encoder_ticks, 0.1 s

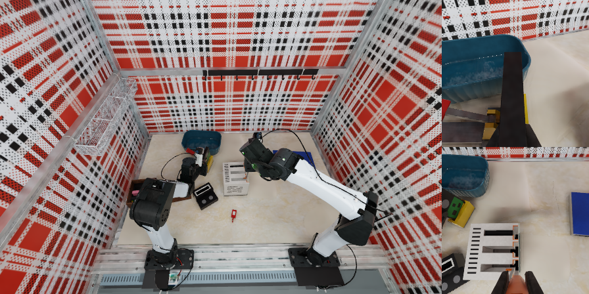R joints 52 92 98 -61 32 39, 312 -52 287, 71 7 -70, 7 -100 -3, 14. L joints -14 99 39 40 6 2, 444 174 113, 89 -31 -34, -33 -94 0, 15. Camera -138 87 896, 65 -1 -76, -1 -100 0
2637,3090,3160,1349,2410,2495,14,1891,3177,2493,2505,2114,2070,15

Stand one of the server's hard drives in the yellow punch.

2637,3090,3160,1349,2410,2495,0,1893,3156,2476,2494,2117,2078,0
